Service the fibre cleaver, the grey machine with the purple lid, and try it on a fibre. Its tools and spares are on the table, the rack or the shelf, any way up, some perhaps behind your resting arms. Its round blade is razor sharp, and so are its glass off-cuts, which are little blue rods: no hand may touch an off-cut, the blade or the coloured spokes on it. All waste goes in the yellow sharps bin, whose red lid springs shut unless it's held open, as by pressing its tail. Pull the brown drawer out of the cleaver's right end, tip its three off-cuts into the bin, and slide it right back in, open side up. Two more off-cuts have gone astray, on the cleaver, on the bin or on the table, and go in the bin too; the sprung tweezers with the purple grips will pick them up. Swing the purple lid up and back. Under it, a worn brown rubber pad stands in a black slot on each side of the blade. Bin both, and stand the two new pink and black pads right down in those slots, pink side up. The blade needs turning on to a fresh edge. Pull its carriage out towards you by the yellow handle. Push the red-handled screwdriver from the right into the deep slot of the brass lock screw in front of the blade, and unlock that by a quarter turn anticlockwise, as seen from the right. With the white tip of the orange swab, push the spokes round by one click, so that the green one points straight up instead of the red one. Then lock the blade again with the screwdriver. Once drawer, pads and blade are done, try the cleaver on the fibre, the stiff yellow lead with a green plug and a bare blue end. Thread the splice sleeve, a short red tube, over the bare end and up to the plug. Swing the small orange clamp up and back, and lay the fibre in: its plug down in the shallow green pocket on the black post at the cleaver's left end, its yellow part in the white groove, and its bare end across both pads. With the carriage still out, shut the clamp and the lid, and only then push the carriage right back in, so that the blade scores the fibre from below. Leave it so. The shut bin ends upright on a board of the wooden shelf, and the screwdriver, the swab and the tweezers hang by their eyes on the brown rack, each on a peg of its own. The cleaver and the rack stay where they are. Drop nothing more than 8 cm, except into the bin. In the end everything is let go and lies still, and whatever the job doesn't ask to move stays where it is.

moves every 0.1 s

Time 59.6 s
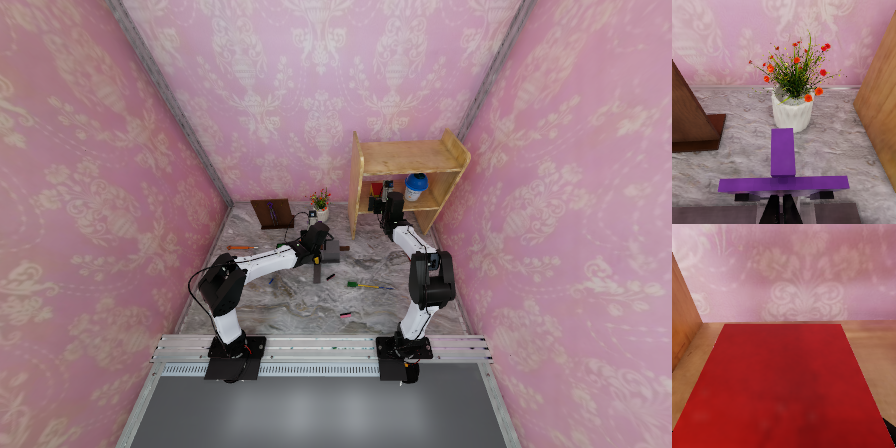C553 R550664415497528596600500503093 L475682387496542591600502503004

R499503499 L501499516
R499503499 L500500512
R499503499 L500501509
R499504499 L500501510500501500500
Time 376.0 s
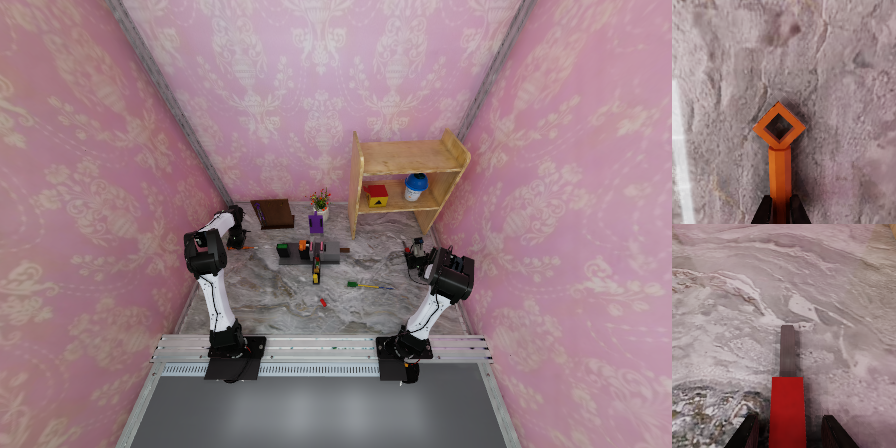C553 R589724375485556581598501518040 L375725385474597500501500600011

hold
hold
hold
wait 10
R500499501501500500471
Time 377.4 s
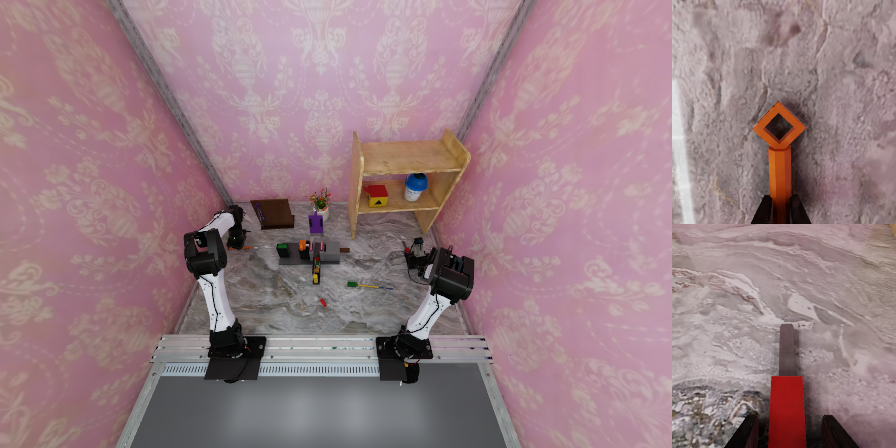C553 R590724375485557581599501517033 L375725385474597500501500600011

R500499501501500500471
R500499500501500500484
R500499501501500500492
R500499501501500500492
R500499501501500500492
hold
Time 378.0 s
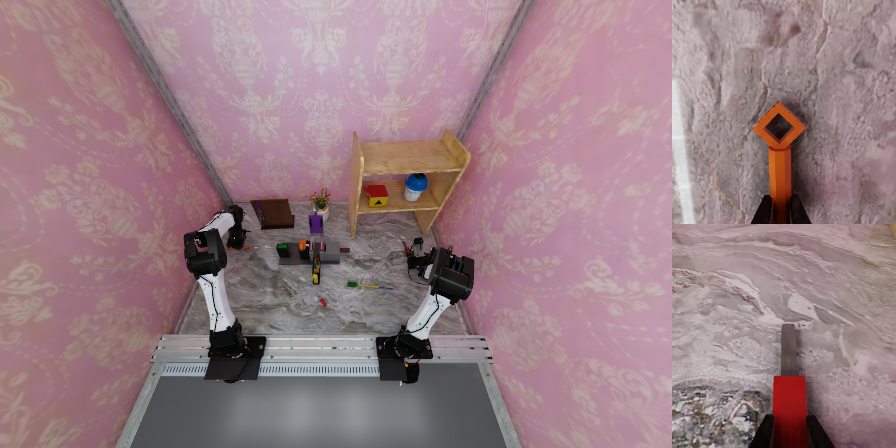C553 R589724375485556581599501517020 L375725385474597500501500600011

hold
hold
hold
hold
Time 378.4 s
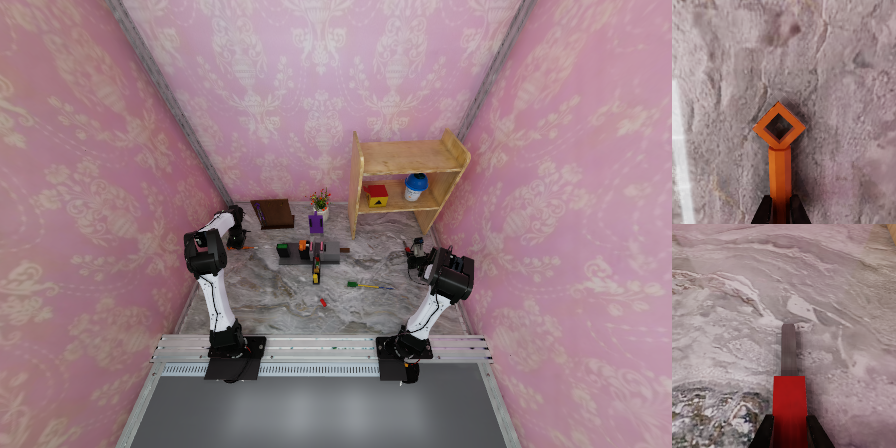C553 R590724375486556582599501517020 L375725385474597500501500600011

hold
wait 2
R499484501499499501490
R498466502
R484457496497492502490
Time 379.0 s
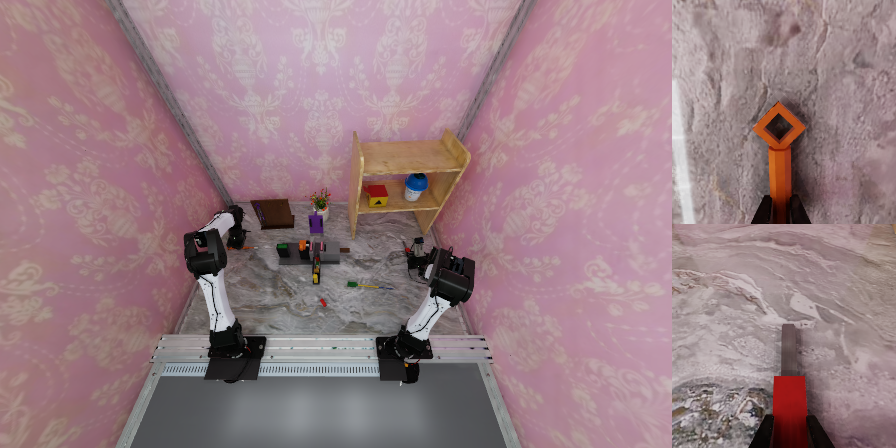C553 R589721375485557581598502517020 L375725385474597500501500600011

R471451494497484503490
R458470486493480506490
R451492478488478509490
R462504479488484508490
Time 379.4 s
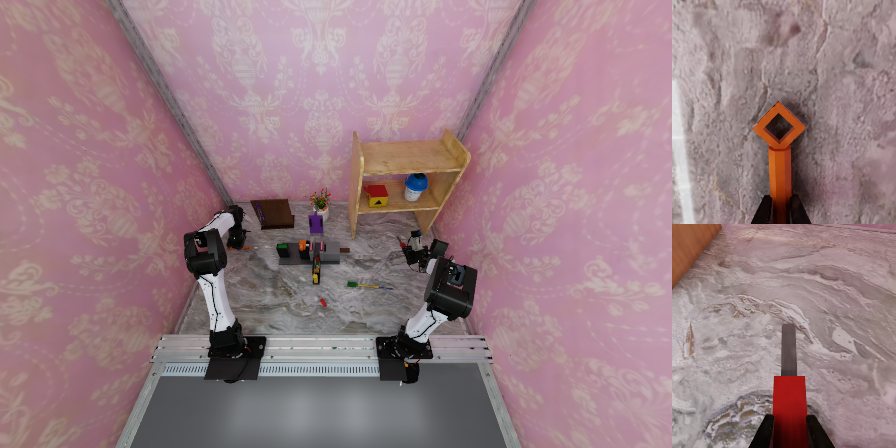C553 R578711373469559575594508533020 L375725385474597500501500600011

R463504479488484507490
R463499482489484507490
R470494487493486505490
R466494486493485506490
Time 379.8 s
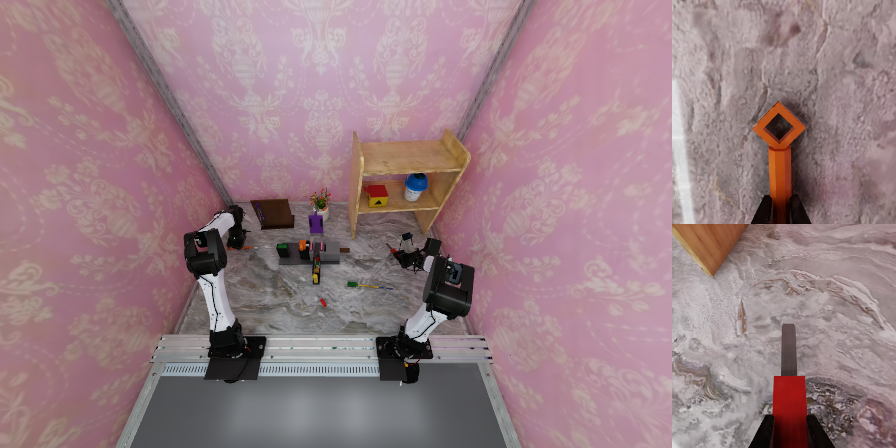C553 R568714368456564562588518544020 L375725385474597500501500600011

R463496482491484507490
R469494486493486506490
R466493484492484507490
R463494482490483509490
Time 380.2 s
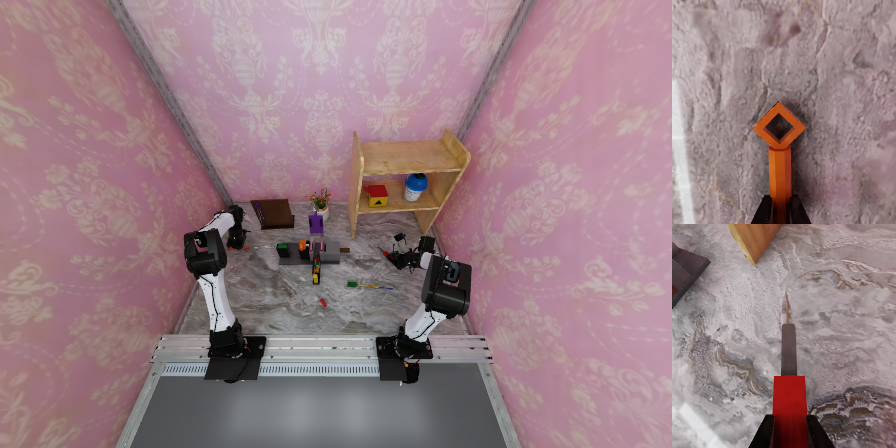C553 R559714365445566551581526553020 L375725385474597500501500600011

R467495483491485508490
R463497480490483509490
R461497476488482510490
R466496480490485509490
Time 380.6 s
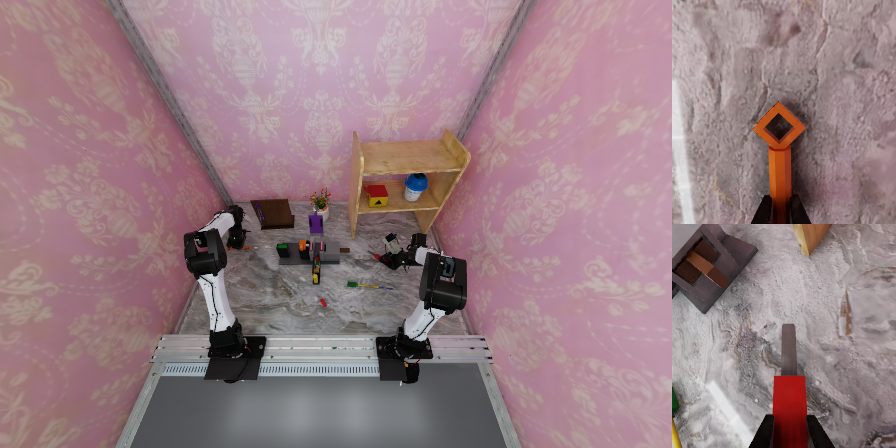C553 R548713361434566536569535563020 L375725385474597500501500600011

R463495479489484509490
R461495477488483510490
R467495481489485509490
R465494478488484510490
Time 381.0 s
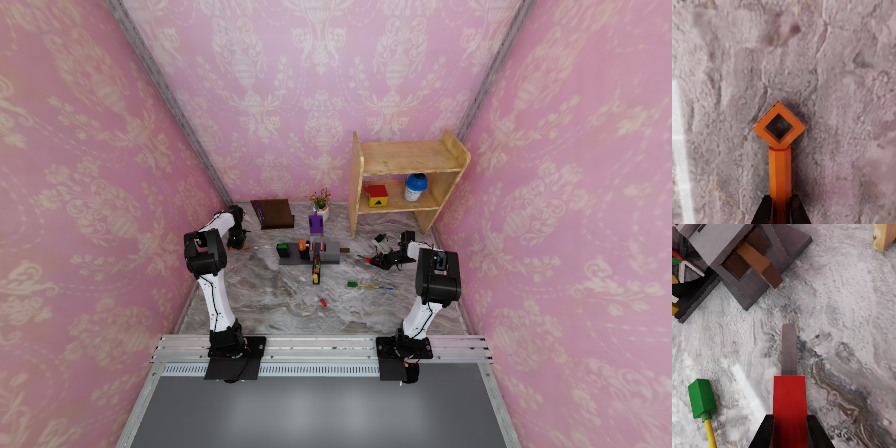C553 R538714358426564520557543570020 L375725385474597500501500600011

R463492475487483511490
R468492478488486510490
R465492476487485510490
R464491475486484510490
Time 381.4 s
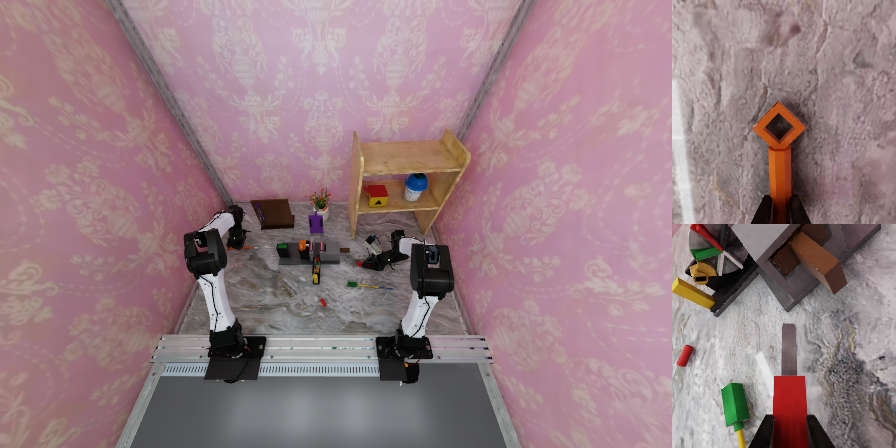C553 R527714354420560503542553574020 L375725385474597500501500600011

R469491479488486509490
R465490476487485510490
R466489475486485510490
R470489478486487510490
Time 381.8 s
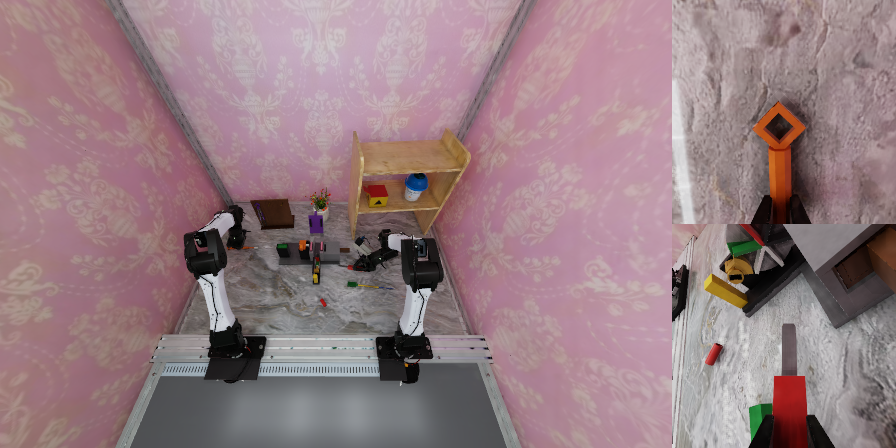C553 R516714350418555485526560575020 L375725385474597500501500600011

R472489480487488509490
R477488483488491508490
R478488485489492508490
R480488486490493507490
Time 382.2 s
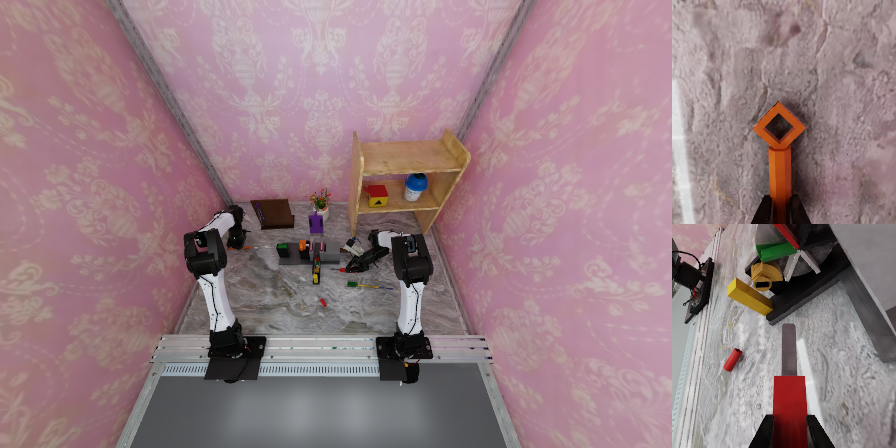C553 R509713347417549473515565574020 L375725385474597500501500600011

R488489488491495506490
R491490492492497505490
R492490495493498504490
R491491495493498504490
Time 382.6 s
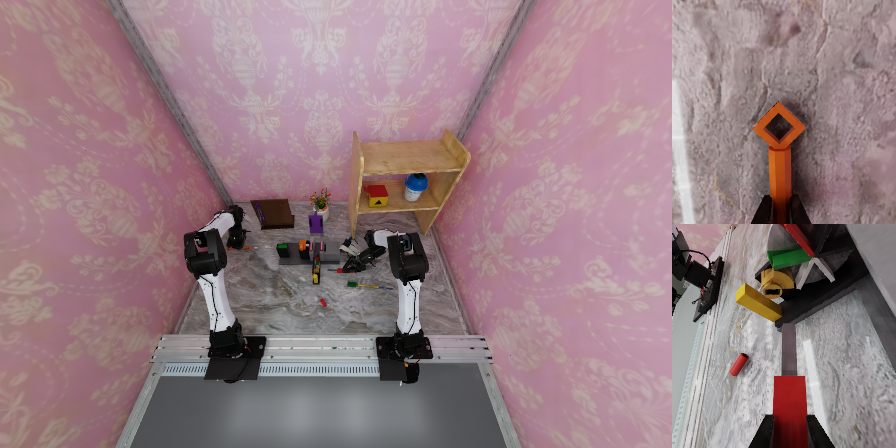C553 R506713347417547469510566574020 L375725385474597500501500600011

R490491495493497504490
R490491495493497504490
R490491496493497504490
R493491494493498504490
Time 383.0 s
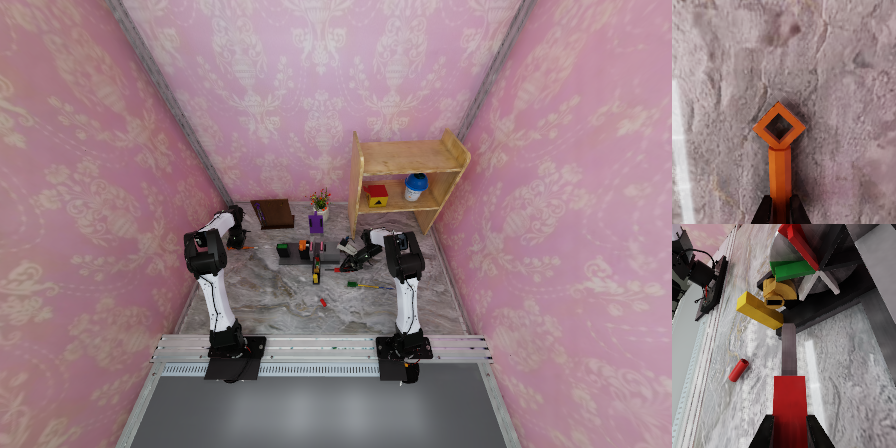C553 R503713348417545467506566575020 L375725385474597500501500600011

R496491493493499503490
R499491492492500503490
R499491493492501502490
R499492493492501502490
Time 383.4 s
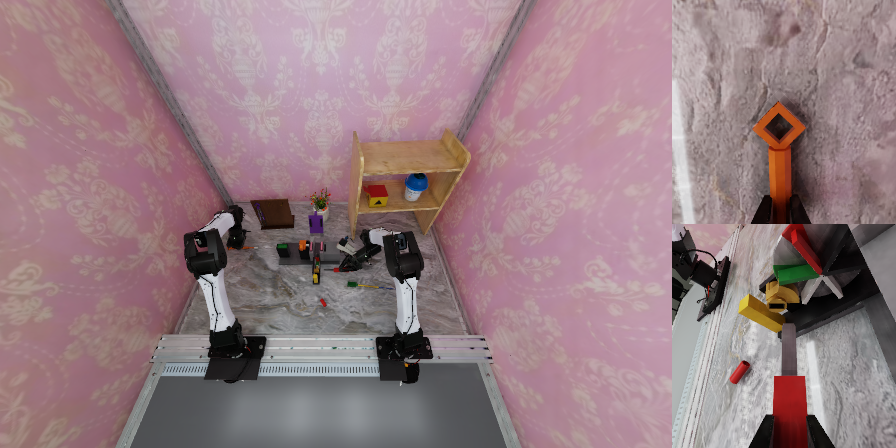C553 R502713348417545466505566575020 L375725385474597500501500600011

R499492493493501502490
R500493494493500502490
R500494495494500501490
R501496496496500500490
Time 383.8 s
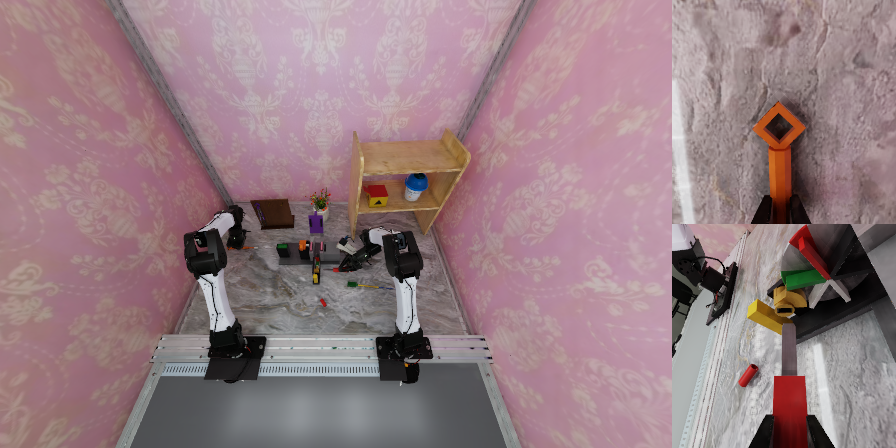C553 R502711347416541464504570571020 L375725385474597500501500600011

R501498496
R501499498
hold
hold
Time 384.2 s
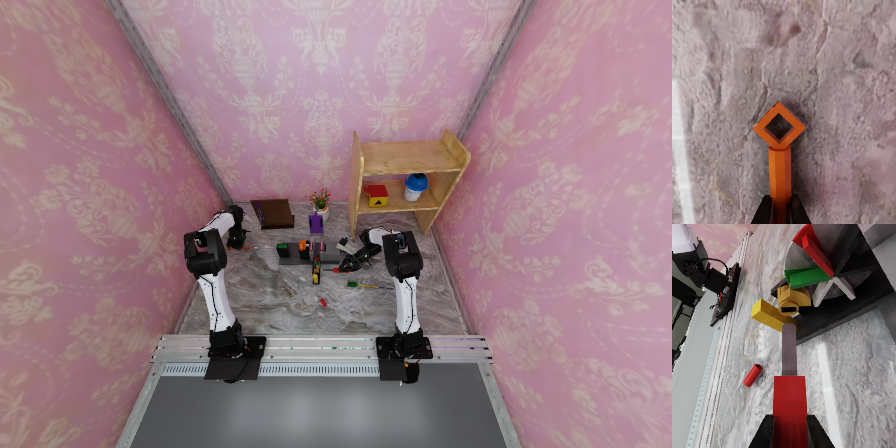C553 R502711346416541464504571570020 L375725385474597500501500600011

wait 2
R498500500500499500490
R495500500500498501490
R494500500
R492500502
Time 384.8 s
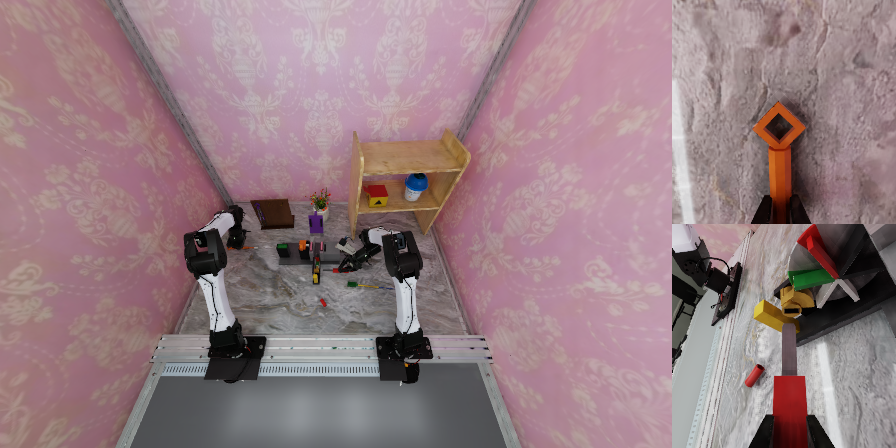C553 R501711346417540463503571570020 L375725385474597500501500600011

R491502503500498502490
R492503504
R494503503
R496502502
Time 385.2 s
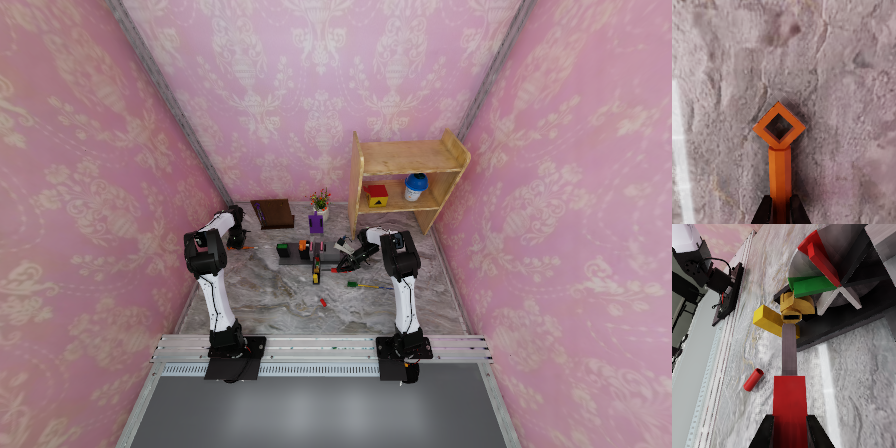C553 R499711346417540462501571570020 L375725385474597500501500600011

R497501502
R497501502
R497502502
R498502502
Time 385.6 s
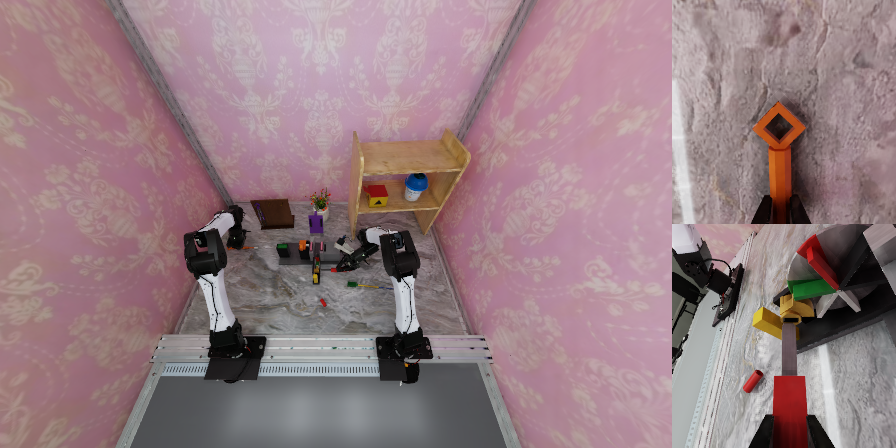C553 R499711347416539462501571570020 L375725385474597500501500600011

hold
hold
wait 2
R498499500
R497499500499499500490
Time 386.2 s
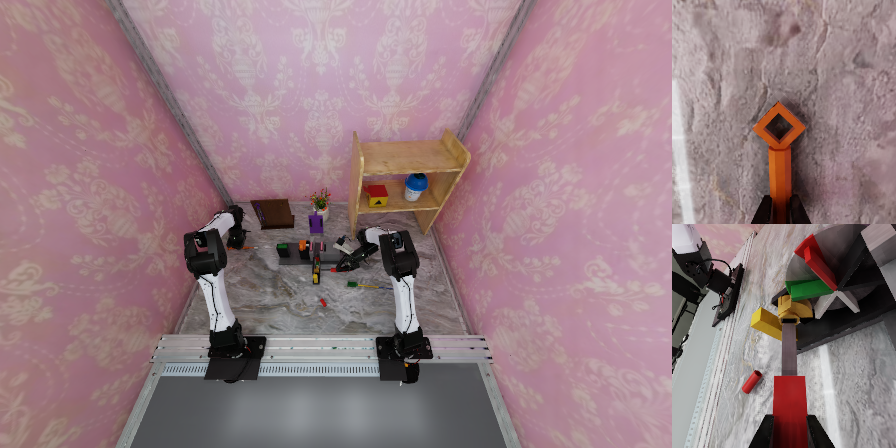C553 R499711347416539461501571570020 L375725385474597500501500600011

R495499500
R493500501499498501490
R494501500
R494502500
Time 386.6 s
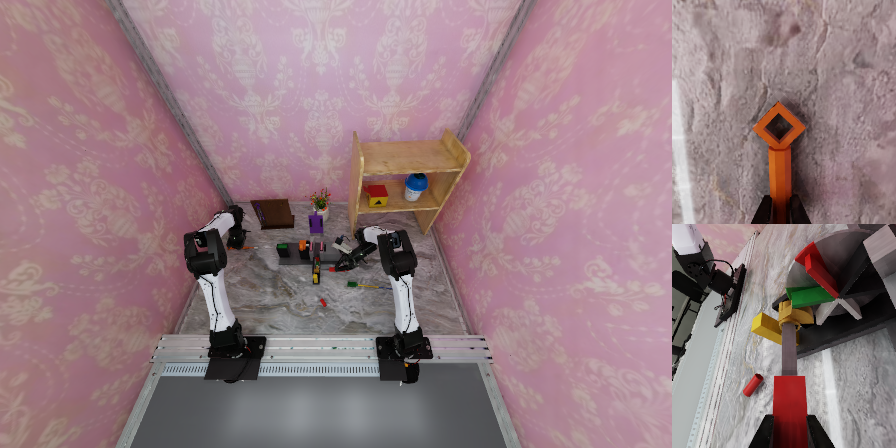C553 R497711347417538460500572569020 L375725385474597500501500600011

R494501500
R494501500
R494501500
R494501500
R494501500
R494501500
R495501500
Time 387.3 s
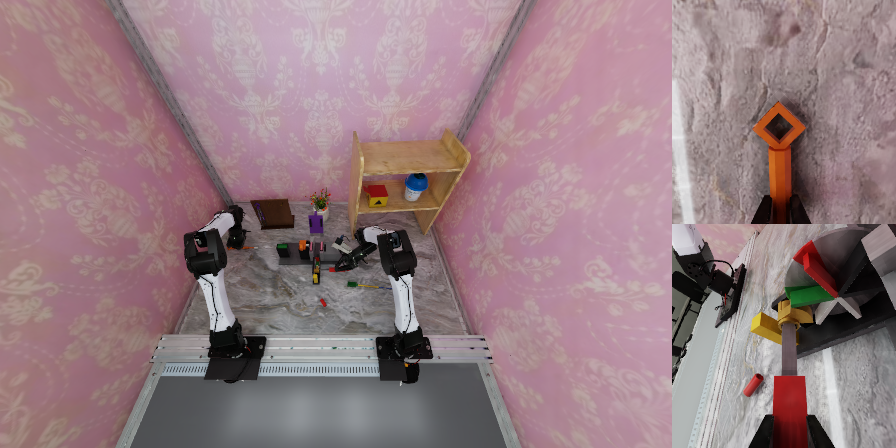C553 R497711347417538459500573569020 L375725385474597500501500600011

R495501500
R495501500
R495500500
R495500500
R495501500
R495501500
R496501500
R498502499
R499503499
R501504499501499501490
R501503499
R500503499
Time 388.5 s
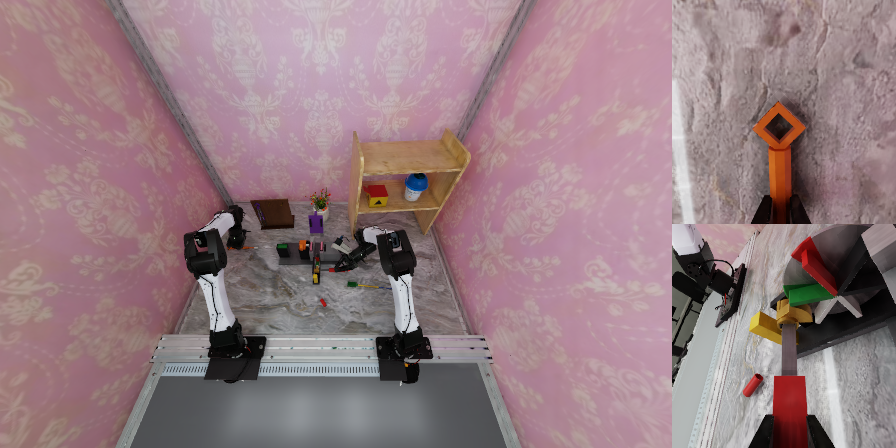C553 R497712347417538459499573568020 L375725385474597500501500600011

R499501499
R500500501501499500490
R499500501
R499500501500499500490
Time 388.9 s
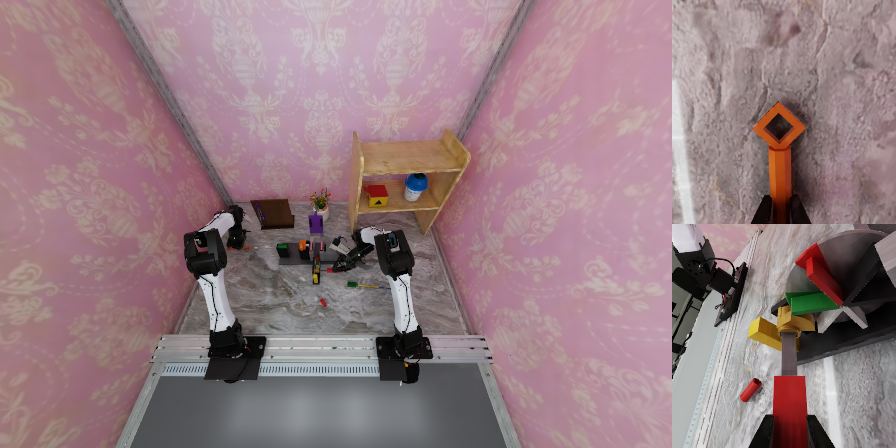C553 R494712347417537458497572570020 L375725385474597500501500600011

hold
R504500500
R506500500
R506499500
R506499500
R506499500
R506499500
R505499500
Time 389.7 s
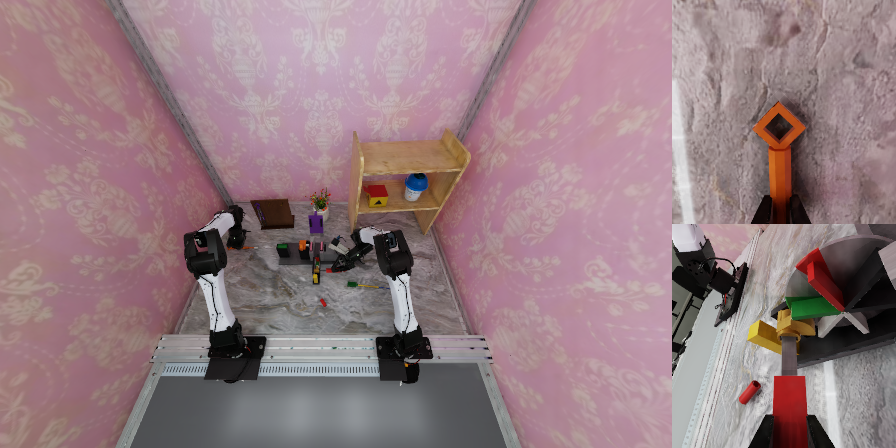C553 R494712347417537457496571570020 L375725385474597500501500600011

R505499499
R504499499
R503500498
R501500498
